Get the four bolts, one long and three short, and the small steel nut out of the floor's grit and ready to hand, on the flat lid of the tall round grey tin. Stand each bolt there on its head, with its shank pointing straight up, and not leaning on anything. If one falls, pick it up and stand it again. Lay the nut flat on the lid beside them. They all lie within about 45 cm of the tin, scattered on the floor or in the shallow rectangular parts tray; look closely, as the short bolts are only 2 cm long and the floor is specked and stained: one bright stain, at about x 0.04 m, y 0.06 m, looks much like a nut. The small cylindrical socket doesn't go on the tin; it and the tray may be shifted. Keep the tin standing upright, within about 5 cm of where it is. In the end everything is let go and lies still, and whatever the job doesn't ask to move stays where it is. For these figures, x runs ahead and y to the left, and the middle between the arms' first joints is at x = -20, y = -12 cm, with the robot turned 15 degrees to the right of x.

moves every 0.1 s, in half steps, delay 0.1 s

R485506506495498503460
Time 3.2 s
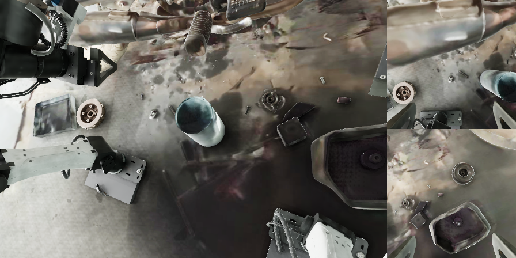C567 R552601293517586548594500466094 L416605324517589543593500463094

R468512514492496508460
R440524523483494514460
R420534526476494520467
R395546525469496524477
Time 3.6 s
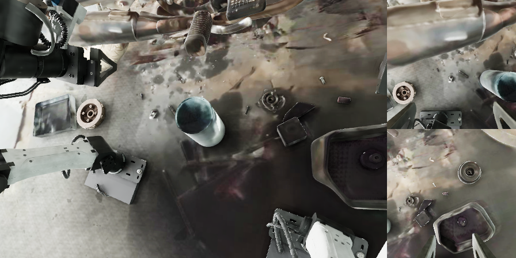C567 R544605298510589544596503472029 L416605324517589543593500463094

R382556524465498525493
R377570509464500523500
R378578497466502523500
R393600474472504519500
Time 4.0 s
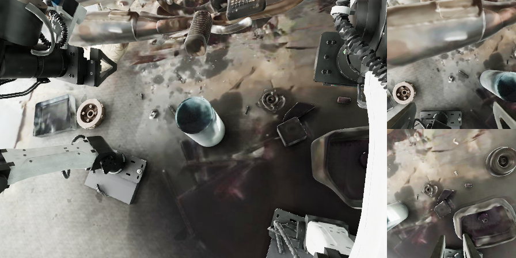C567 R526613303498595532597510479023 L416605324517589543593500463094

R404614468480504519500
R418620468494506516500
R422608476508506515500
R426602483515506513500
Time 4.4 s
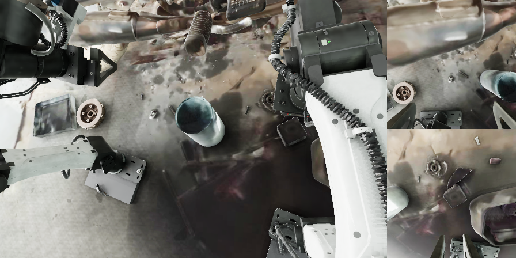C567 R510637294492599515597511479023 L416605324517589543593500463094

R427606489517508512500
R430614492517510510500
R432616498519512510500
R428592544522518505500
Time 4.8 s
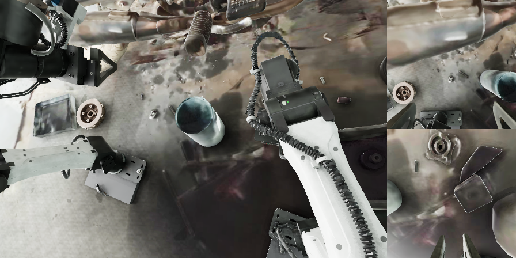C567 R501656288489598515597514480023 L416605324517589543593500463094

R425566590525522500500
R431534630526524498500
R443516637524524496500
R454494633524520498500
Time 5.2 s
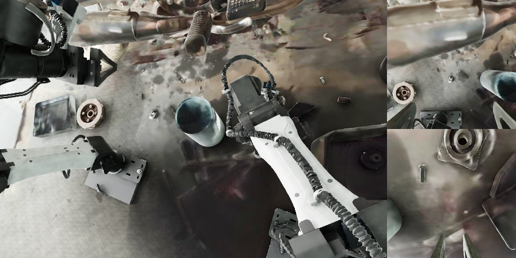C567 R490670296492598519596513475023 L416605324517589543593500463094

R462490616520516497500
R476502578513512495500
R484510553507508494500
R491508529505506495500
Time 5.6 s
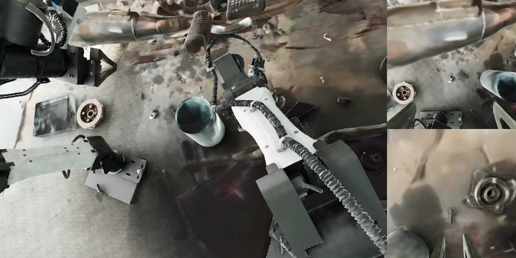C567 R485670312494596528594515470023 L416605324517589543593500463094

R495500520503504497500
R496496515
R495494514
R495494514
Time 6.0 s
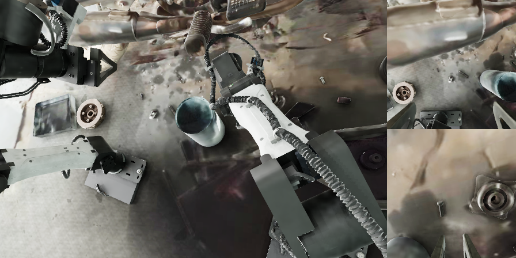C567 R484671314495596529594514469023 L416605324517589543593500463094

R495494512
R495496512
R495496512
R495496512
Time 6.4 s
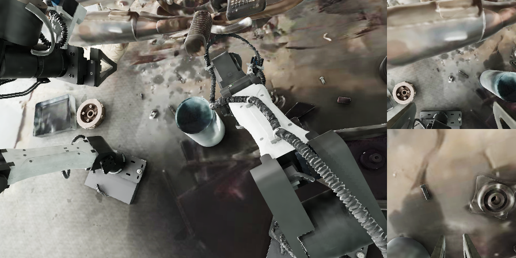C567 R484671314495596529594514469022 L416605324517589543593500463094

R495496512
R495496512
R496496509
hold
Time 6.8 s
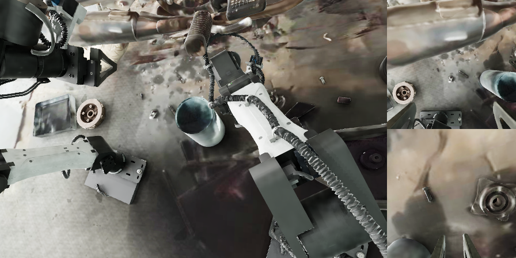C567 R484671315495595530594515469022 L416605324517589543593500463094

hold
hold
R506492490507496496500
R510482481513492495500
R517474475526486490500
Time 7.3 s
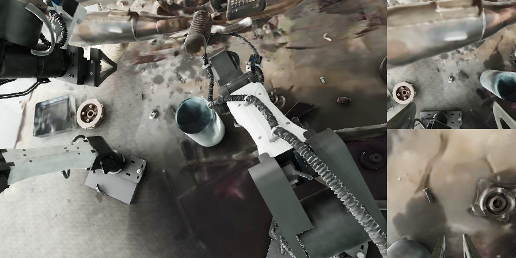C567 R484671315496595531594514469022 L416605324517589543593500463094

R525462475537480485500
R521454511551474473500
R516454548559470465500
R506468595561468456500
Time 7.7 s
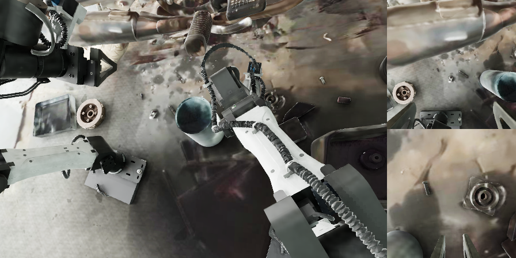C567 R486667312500589545597510479022 L416605324517589543593500463094

R501478625559466453500
R488498612539458464500
R474514587519452477500
R466500539500456500500
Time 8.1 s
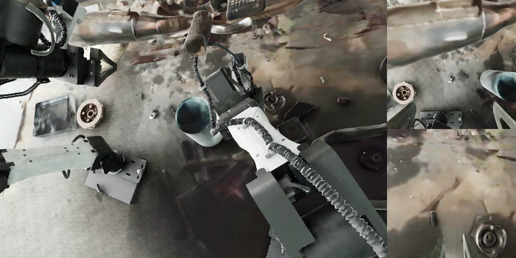C567 R485669325506578562600494497022 L416605324517589543593500463094

R464494505486462518500
R459502493475472523500
R457514494464482521500
R463518499464488515500
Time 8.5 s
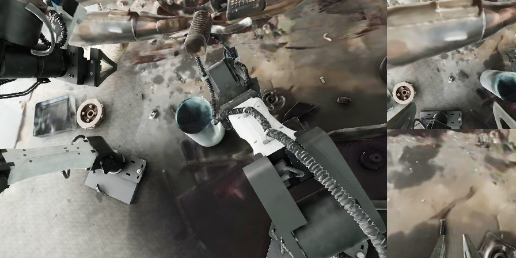C567 R479668329494581558599499512022 L416605324517589543593500463094

R472528494465494510500
R491530480471496507500
R500524475477498506500
R505516476483500504500
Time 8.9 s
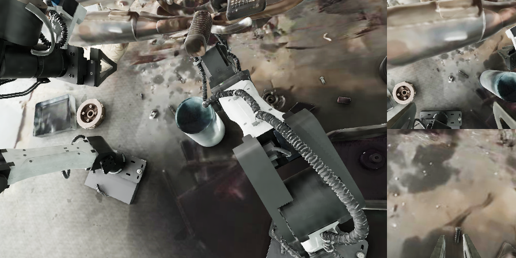C567 R475671331490586550599503515022 L416605324517589543593500463094

R504512483487500505500
R503510487489500505500
R503508489491498504500
R503508489491500504500
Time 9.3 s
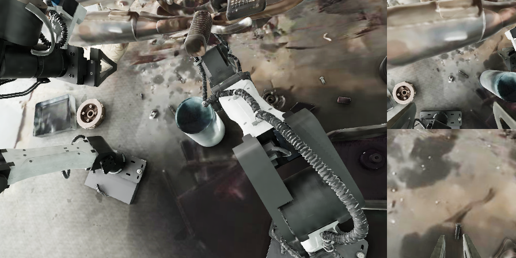C567 R475671330490587548599503514022 L416605324517589543593500463094

R502508491491498504500
R502508491491498504500
R502508491491498504500
R503508489491498504500
R503508489491498504500
R504508491493500504500
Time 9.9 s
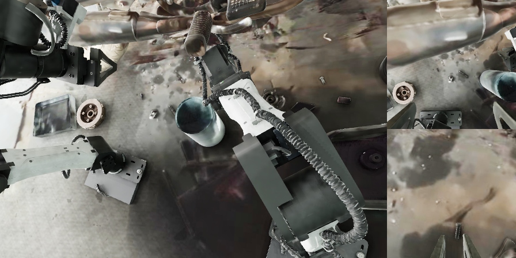C567 R475671330490587548599504514022 L416605324517589543593500463094

R502506491495498503500
R500506492495498503500
R500506492
R502506493
R502506493
R502506493
R502506493
R502506493
R502506493
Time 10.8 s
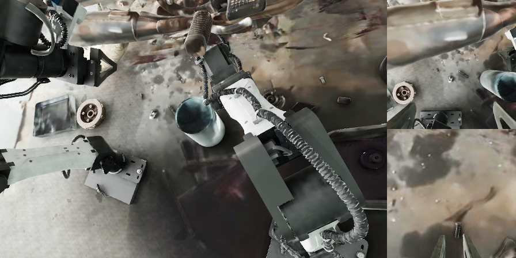C567 R475671329489588547599505514022 L416605324517589543593500463094

R500506492
R501504494
R501504494
R501504496
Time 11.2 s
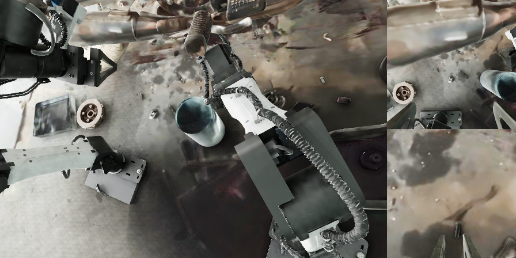C567 R475672329488588546599506514022 L416605324517589543593500463094

R501504496
R501504496
R505508495496506501500
R506514492495514503500
R508516492493516506500
R508518492493514504500
R510522489492510502500
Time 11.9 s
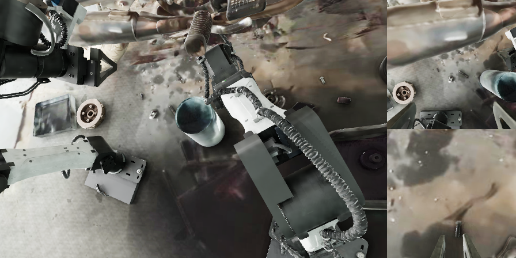C567 R476672329488589545599508511022 L416605324517589543593500463094

R507524488494508499500
R505522488494506499500
R505520488494506499500
R506518490496504499500
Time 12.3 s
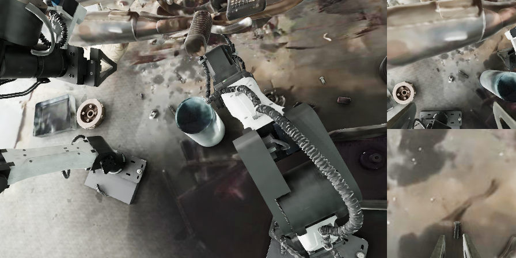C567 R476675328489590543599509508022 L416605324517589543593500463094

R506518490496504499500
R506516490
R506518490495502497500
R506518490495502497500
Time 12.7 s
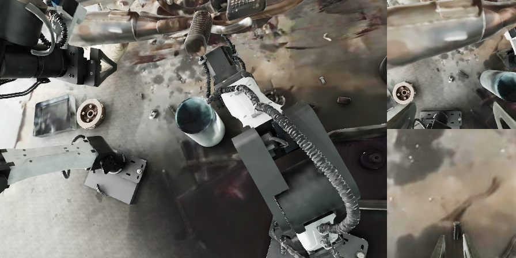C567 R476675328489590542599509507022 L416605324517589543593500463094

R506518490495502497500
R506516490
R506516490
R504516491496502499500
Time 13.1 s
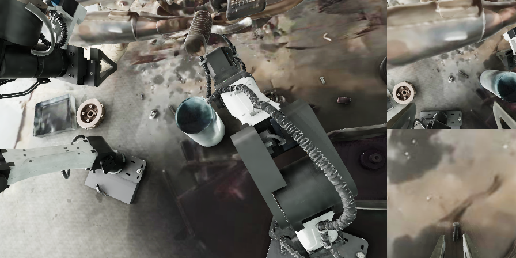C567 R476677328490591541599508507022 L416605324517589543593500463094

R506518492495502497500
R504520493495502497500
R504518493
R503514495
